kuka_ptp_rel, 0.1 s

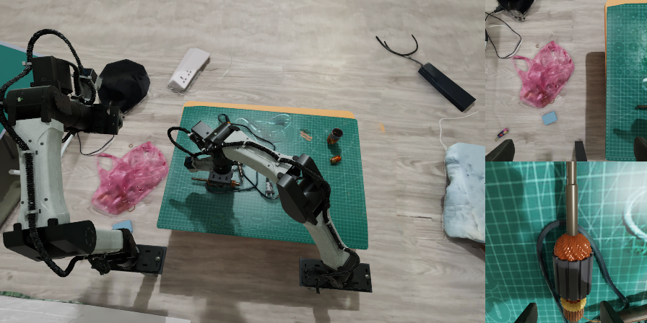R joints 54 129 111 -70 -3 -32, 256 54 60, -2 5 -100, 100 -7 -2, 50. L joints 13 78 99 -84 6 11, 280 358 302, 46 0 -89, 2 -100 1, 94. Camera -133 -30 942, 46 2 -89, 8 -100 2

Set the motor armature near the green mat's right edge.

R: PTP_REL {A1 0.06, A2 0.36, A3 -0.88, A4 1.39, A5 -0.01, A6 0.06}
R: GRIP(48.8)
